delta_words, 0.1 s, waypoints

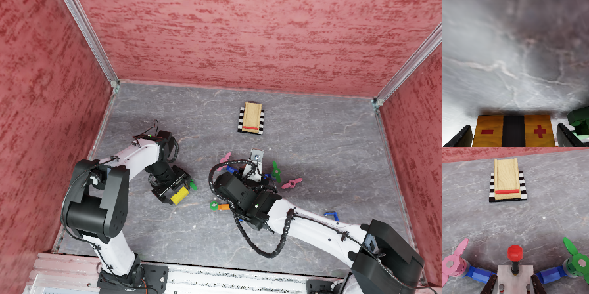R 101 705 298, 18 52 84, 97 2 -22, 29. L -137 808 244, 30 91 -30, 70 1 72, 75. Camera 827, 1 88 47, 100 -1 0

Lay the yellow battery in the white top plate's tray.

R tipaway 0 open 1 L right 0 tipaway 0 close 28
